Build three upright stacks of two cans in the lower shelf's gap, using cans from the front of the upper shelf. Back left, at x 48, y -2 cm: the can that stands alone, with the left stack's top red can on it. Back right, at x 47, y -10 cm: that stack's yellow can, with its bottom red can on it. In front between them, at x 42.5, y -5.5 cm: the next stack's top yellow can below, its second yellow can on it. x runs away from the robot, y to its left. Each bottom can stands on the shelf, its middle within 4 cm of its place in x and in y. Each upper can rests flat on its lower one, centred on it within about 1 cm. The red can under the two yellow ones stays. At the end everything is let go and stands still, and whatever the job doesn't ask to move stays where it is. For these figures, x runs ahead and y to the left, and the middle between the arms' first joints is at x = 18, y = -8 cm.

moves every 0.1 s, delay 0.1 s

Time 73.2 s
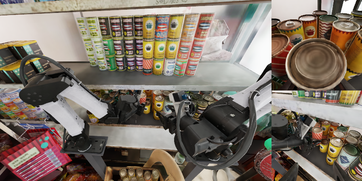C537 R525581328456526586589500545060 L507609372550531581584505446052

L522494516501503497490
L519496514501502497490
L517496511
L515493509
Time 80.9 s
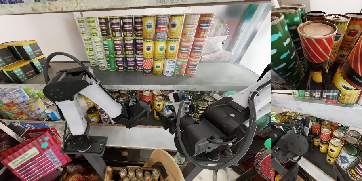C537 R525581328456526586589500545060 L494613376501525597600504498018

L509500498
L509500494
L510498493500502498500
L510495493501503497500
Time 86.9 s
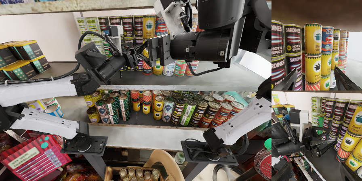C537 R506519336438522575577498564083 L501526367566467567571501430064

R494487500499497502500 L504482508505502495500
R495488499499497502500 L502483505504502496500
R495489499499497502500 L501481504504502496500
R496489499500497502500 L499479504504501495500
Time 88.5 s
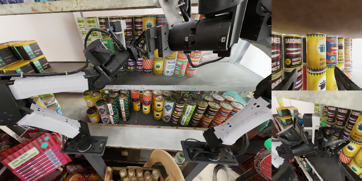C537 R504515336435521573575499567083 L503520372564457564571502430064

hold
hold
hold
hold
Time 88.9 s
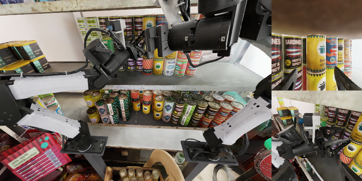C537 R504515336435521573574499567083 L503519372564457563570501429064

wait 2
L505498505500500500495
L510497510500500500495
L516498514
L518501515
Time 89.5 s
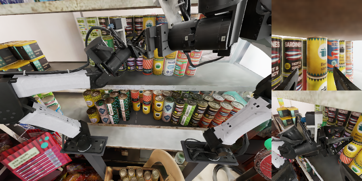C537 R504514336435521573574499567083 L505518375564456563571501429060

L516501514
L513501511
L511500508
L509501507
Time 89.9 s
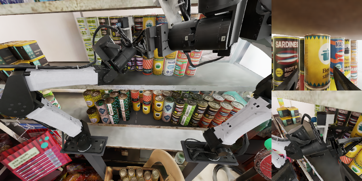C537 R504514336435521573574499567083 L510518379564457563571501429060

L508501506
L507502506
L508502506
L507502506
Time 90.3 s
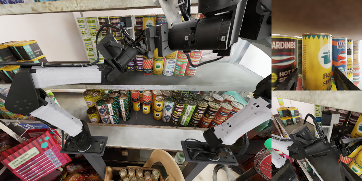C537 R504514336435521573574499567083 L512518381564456563571501429060

L506502504
L503502502
L502502501
L502502501
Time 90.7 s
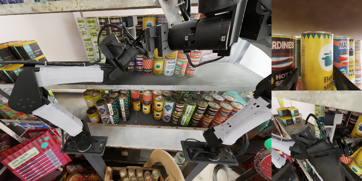C537 R504514336435521573574499567083 L513518382564456563570501429060

L502502501
L502503501
L502502501
L501503501
L501502501
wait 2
L501501500500500500480
L500501500500500500480
L500500500500500500487
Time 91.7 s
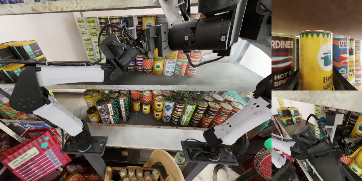C537 R504514336435521573574499567083 L513518382564456563570501429053

L500500500500500500487
L499496499500500500487
L498492498
L489491488
L479491478
L472492466500502499490
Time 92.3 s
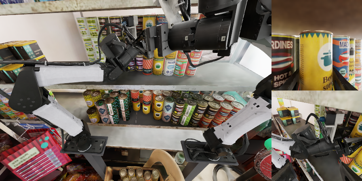C537 R504514336435521573574499567083 L512518381565459564570501429053

L469493458501504498490
L470495455502505498490
L474505458501504498490
L477514461501504499490
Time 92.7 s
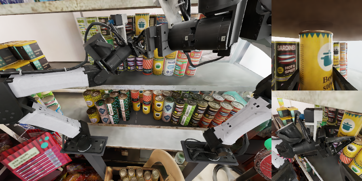C537 R504514336435521573574499567083 L505516369568457559565501424053

L479521463500503501490
L484516476
L489514474501500500490
L493516470500500500490
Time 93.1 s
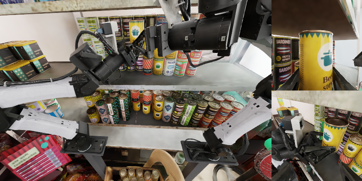C537 R504514336435521573574499567083 L500520357572457554560500420053

L495520464500501501490
L492512478
L497505484501496500490
L503502485501496500490
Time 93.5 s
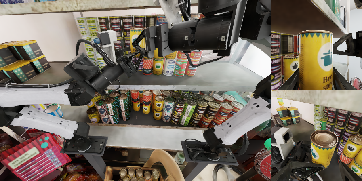C537 R504514336435521573574499567083 L500524346574457551557500417053

L508504483501497501490
L508505487501496502490
L505503490500496501490
L501501494500496500490
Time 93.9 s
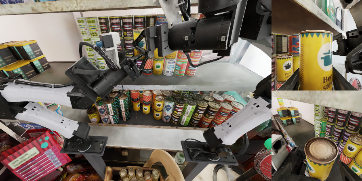C537 R504514336435521573574499567083 L505525340575457550556501417053

L499499495500497500490
L498497495
L499496493
L500495493
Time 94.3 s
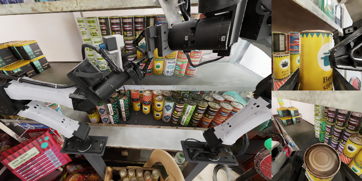C537 R504514336435521573574499567083 L506527338575458551557502418053

L500494493
L498492495
L495491497
L493489498501499497490
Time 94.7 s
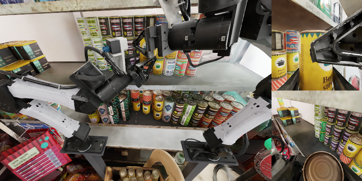C537 R504514336435521573574499567083 L508528336576459551557503418053

L492488499501500497490
L493489498501500497490
L493488498501500496490
L493489498501500497490
L494491499
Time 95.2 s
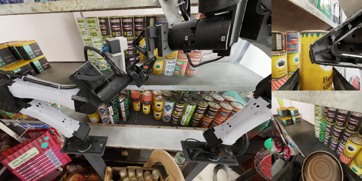C537 R504514336435521573574499567083 L508527336575458551557503418053

L496494500
L498498500
hold
hold
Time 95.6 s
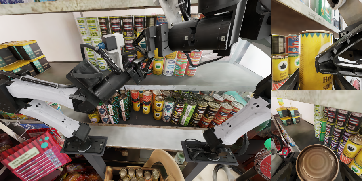C537 R504514336435521573574499567083 L506525336574456551558502418053

hold
R500500500500500500460
R500500500500500500460
R500500500500500500478
R500501499499500500488 L501502500
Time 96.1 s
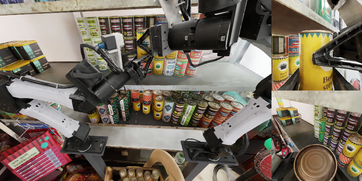C537 R505514336435521573575499566053 L506525336574456551558502418053

R500501499499500500488 L501502500
R500500499499500500488 L501502500
hold
L501502500
L501502500
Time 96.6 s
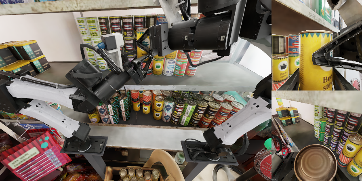C537 R504514336436521574575499566053 L506525336574456551557501418053

hold
hold
hold
hold
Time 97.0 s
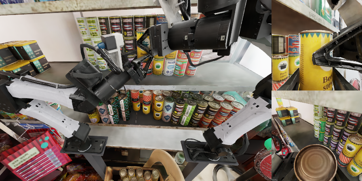C537 R505514336436521574575499566053 L506525336574456551557501418053

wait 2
L501501500500500500514
L501501500500500500513
L501501500500500500509
hold
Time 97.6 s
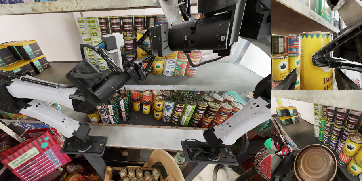C537 R505515336436522574575500566053 L506525336574456551558502418065

hold
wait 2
L501502500
L495502496499501501500
L489502491498502502500
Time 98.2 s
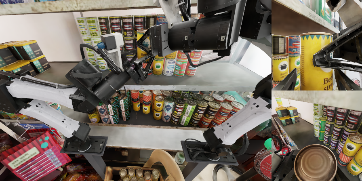C537 R505515336436522574575500566053 L506524336574456551557502418065

L476504485497503504500
L466505484496502506500
L470507489496500506500
R502506498 L477511503495496508500
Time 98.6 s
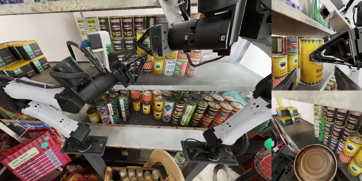C537 R505514336436522573575500566053 L496522328579459546550500414065

R505513495 L483516514494494512500
R509529492 L488515518494494511500
R511542489501502497490 L486502519492495505500
R510543490500503497490 L488495518492496501500
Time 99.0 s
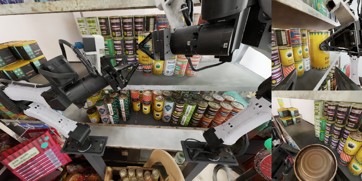C537 R506519334434520573574500567053 L493528331583473550553507415065

R507546494500504498490 L489495517492496500500
R506548498499505499490 L490496516493497501500
R506551499499504498490 L491497516493497501500
R504552499499504498490 L491495515493498500500
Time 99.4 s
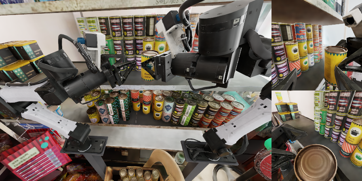C537 R508533332436520574576499565053 L492530336581481555557506418065

R503552500499504499490 L492495513494499501500
R503553500500503499490 L493495513494499501500
R504553500500503498490 L494495512494499500500
R504553500500503497490 L495496512494500500500
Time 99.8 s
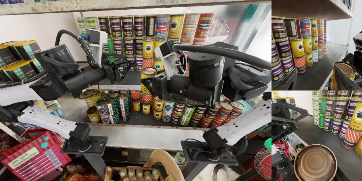C537 R508547332437520575577500564053 L490530341580487558559505419065

R504552500500503497490 L497497512494500501500
R504553500499503498490 L499497511494500502500
R504554500499503498490 L501498510495500502500
R505553501500503498490 L502499510495500502500
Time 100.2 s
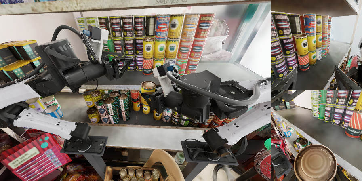C537 R508560332439520576578500563053 L489531345580493560560504420065

R505554500500503498490 L502500511495499502500
R506554500500503498490 L502499511495499502500
R505554500500503497490 L502499511495499502500
R505556502500504496490 L503499511495499502500
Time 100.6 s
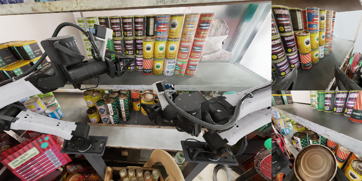C537 R508575332440519578579502561053 L490532349578500562562504422065

R504558503500504495490 L503499511496499502500
R505557503500504496490 L504499511496499502500
R504555510500507496490 L504500511496499502500
R503553518500511495490 L504499512496499502500
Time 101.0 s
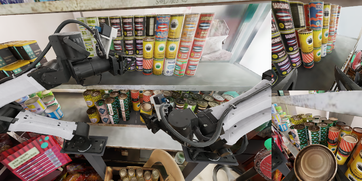C537 R506589332441519579581503559053 L492533353577506564564504423065

R503550521500512495490 L504499511496499501500
R503544530500516495490 L504499511496499501500
R503538536500519495490 L504499511496499502500
R502529535500519496490 L504498511497498501500
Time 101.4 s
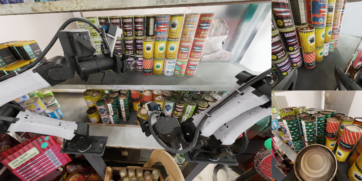C537 R503603340454521586588498548053 L494535357576511565565504424065

R496518535500520501490 L504498511497498501500
R493513537500521503490 L504499512496498502500
R496513534500519503490 L502497511496498501500
R500517533500520502490 L503497512497498501500
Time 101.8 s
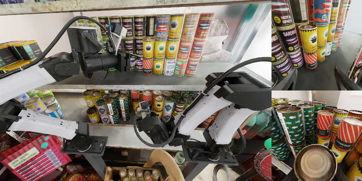C537 R499609351471522593595497530053 L497536361574516565566504425065

R501520532501521502490 L504499512497497501500
R502521530501520502490 L502498511497497501500
R505520525501517501490 L502497511497497501500
R507517520501514502490 L501497511497498501500
